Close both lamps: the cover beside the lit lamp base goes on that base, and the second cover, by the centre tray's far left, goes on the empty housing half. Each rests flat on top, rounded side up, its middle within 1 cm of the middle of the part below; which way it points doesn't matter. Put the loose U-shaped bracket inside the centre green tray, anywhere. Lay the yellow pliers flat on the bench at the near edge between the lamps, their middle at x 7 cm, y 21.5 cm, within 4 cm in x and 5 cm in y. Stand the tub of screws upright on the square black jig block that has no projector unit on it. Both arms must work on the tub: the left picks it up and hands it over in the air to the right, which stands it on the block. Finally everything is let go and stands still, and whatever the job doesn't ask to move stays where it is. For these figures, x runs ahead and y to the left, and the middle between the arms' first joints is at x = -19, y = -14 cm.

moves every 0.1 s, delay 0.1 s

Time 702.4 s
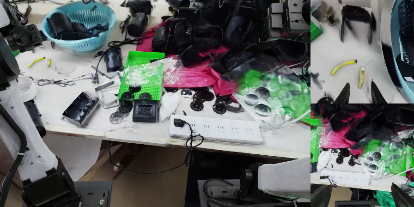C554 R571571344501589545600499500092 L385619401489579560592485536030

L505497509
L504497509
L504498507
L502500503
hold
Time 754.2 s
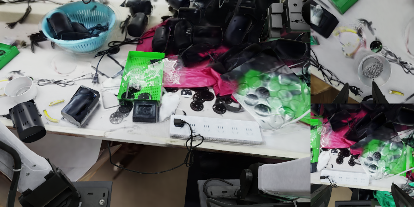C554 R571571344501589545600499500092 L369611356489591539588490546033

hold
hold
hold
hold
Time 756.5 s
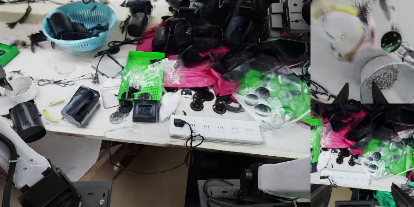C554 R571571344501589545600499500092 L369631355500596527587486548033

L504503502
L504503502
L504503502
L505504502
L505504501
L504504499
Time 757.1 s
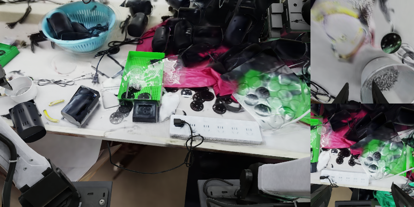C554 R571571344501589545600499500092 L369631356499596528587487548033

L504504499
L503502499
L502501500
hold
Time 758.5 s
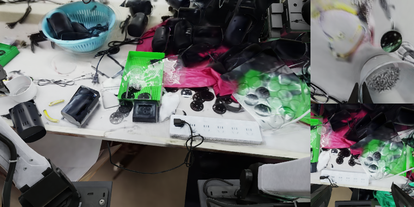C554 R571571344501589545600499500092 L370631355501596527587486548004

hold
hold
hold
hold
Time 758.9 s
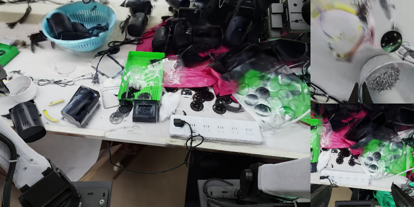C554 R571571344501589545600499500092 L370631355501596526587486548004

hold
L500493501501500501496
L499486501503500502496
L498472502506500505496
L498457502509500508496
L498457502508500507496
R494502498 L503447502510501509496
R488503497500499500500 L507444501511502509496
R489503496 L508449501510503509496
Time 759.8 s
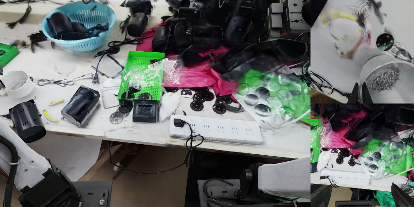C554 R569572344500589545600500501092 L370622356496595532588489547004

R483504493500499500489 L520458499508505506496
R477506491501500499489 L533470495504508503496
R472507489501500500495 L543476494502511502496
R469508489501501500490 L545476494502512502496
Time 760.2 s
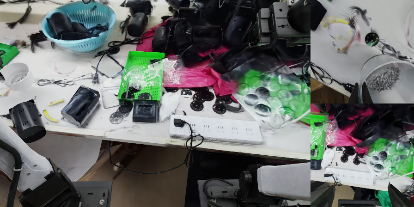C554 R561574342497589545600501505082 L379615355496594534591489541004

R466509490500502500490 L543476494503512503496
R464511490500502500495 L543477493503512502496
R477508493500504500500 L530481494503509502496
R478507495501505500491 L530482494503509502496
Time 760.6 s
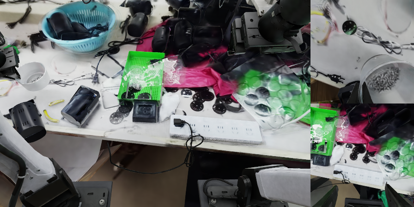C554 R547577338495590544600502509070 L393612355500595533595490529004

R473507497501504500491 L534483493502509501496
R465509496501503501500 L543483492501511501496
R476507498501504501500 L531483495503508501496
R476509500500505501492 L530483494503508501496
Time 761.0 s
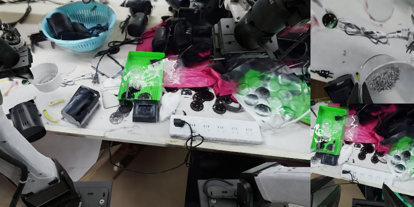C554 R536578337492589545599504510062 L405610354505595530598489519004

R471510503500504500492 L534485493502509501496
R463513504499503500500 L542484492502510500496
R474512504499504500500 L532485494503508501496
R474510505500504501492 L530485493503507500496
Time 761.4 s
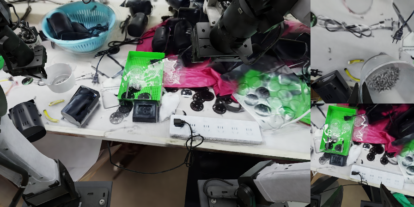C554 R525581337490589544599506511054 L416608353508596527599489508004

R470508506501504501492 L534486492502507500496
R462510506501502501500 L542486491502509499496
R472507507501503501500 L531486493503506499496
R472502508502503502494 L529487492503505499496
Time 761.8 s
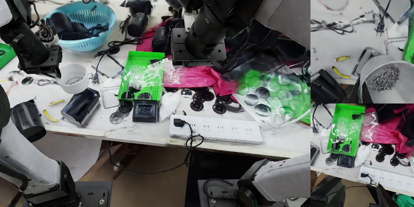C554 R515585338489590543599507512048 L427607352511596524599489498004

R467500510503503503494 L533488492502506499496
R458501512503502504500 L541487491501508499496
R470501510502502502500 L530487493502505499496
R470500510503502502493 L524487494503504499496
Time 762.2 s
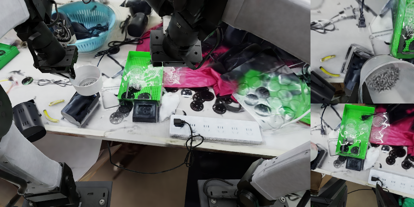C554 R503587340486589543599510512043 L439606351515597519599487489004

R465498512504502504493 L522485495504504499496
R460499512504501504500 L526484495504505499496
R470501510502501502500 L520484497505503499496
R475500509502502502500 L514484499506502499496
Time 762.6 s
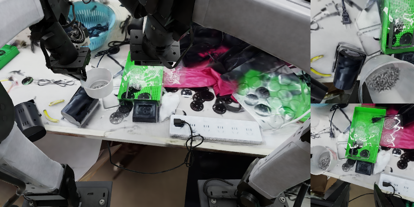C554 R493589343483589543598513512036 L447606349516597516598487483004

R476497509503502503500 L509483500506500499496
R476497508503501503500 L508483499506501499496
R479498507503501502500 L507483500506500499496
R483498506 L506482501506500499496
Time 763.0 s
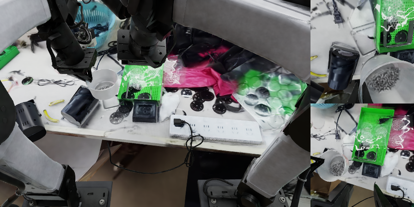C554 R486589344481588544598515512036 L449606349516598514597486482004

R486497506 L504482502507500499496
R488497506503501501494 L502483503507500499496
R488497506503501501494 L501484503507500499496
R488498506 L501484503507500499496
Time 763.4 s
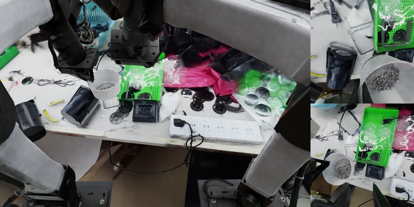C554 R483589345480588544598516512031 L450606348517598514597486482004

R487498505 L501484503507500499496
R488498505 L501484503507500499496
R491497505 L501485503506499499496
R494497505 L501490502504500499496
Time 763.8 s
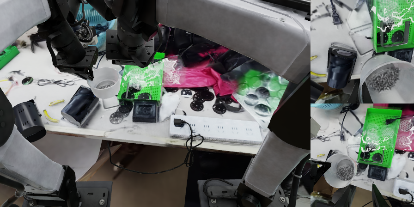C554 R481590345480588544598517512031 L450603349517597518597487481004

R495496504 L501496501
R495496504
R495497504
R496498503
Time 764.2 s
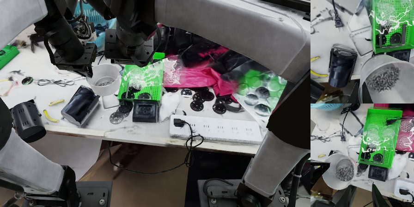C554 R480589346480587545598517512031 L450602349517597520597487481004

R497498503
R498498502
R499498502
hold
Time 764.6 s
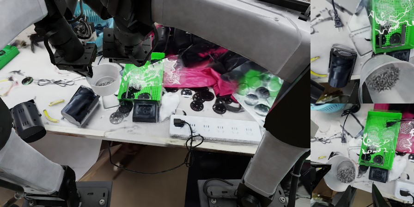C554 R479589347480587546598516511031 L451602349517597520597486481004

hold
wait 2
R498505501
R495510502
R493520503
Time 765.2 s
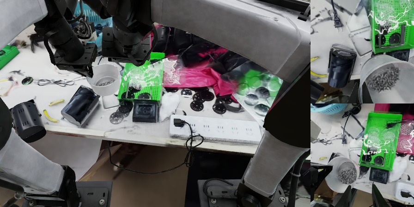C554 R478588348479585548598518512031 L451602349518596520597486481004

R492529503
R498530500497499497500
R500531499496499496500
R501528498497499496500
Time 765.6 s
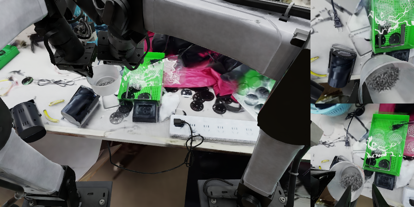C554 R475593350478585548597519512031 L451602349518596520597486481004

R500527499497500497500
R502524497497500496500
R503522496497500496500
R503521496497499497500
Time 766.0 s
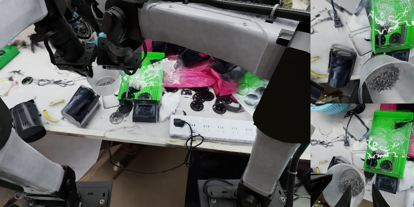C554 R473597350478585548597519512031 L451602349518596520597486481004

R504522497497500497500
R504523497497500496500
R505520496497500496500
R505519496497500497500
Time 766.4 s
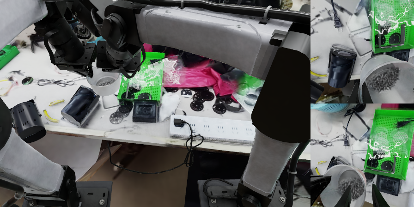C554 R472600351478585548597519512031 L451602349518596520597486481004

R505519496497500497500
R505518496497500497500
R506516496497500497500
R506515495497499497500
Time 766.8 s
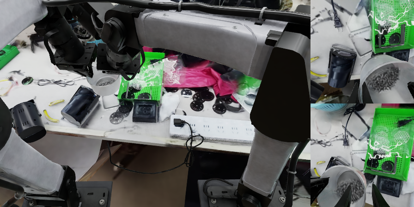C554 R472602351478585548597519512031 L451602349518596520597486481004

R506514495497499497500
R506513496497500497500
R506513496497500497500
R504510496498500498500
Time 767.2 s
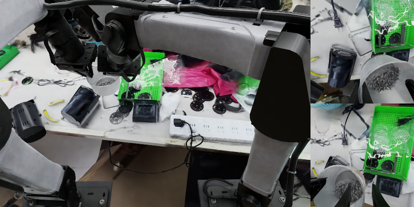C554 R473603350479586547598518512031 L451602349518596520597486481004

R503507497
R501503499
hold
hold
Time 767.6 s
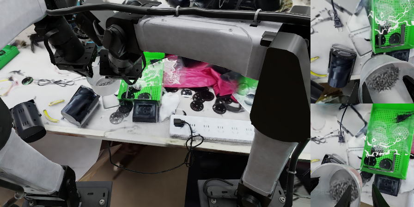C554 R474605350480586546598516511031 L451602349518596520597486481004

hold
R500499500500500500470
R500499500500500500470
R501499500500500500490
R501499499500499499495
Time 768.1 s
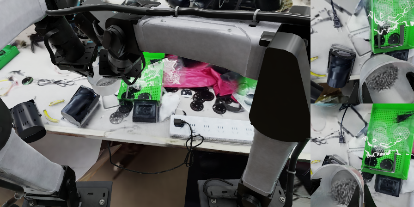C554 R473605350480586547598517510006 L451601349518596520597486481004

R501499499500499499495
R501499499500499500495
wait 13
L499501500500500500518
L499501500500500500518
R500497501 L499501500500499500513
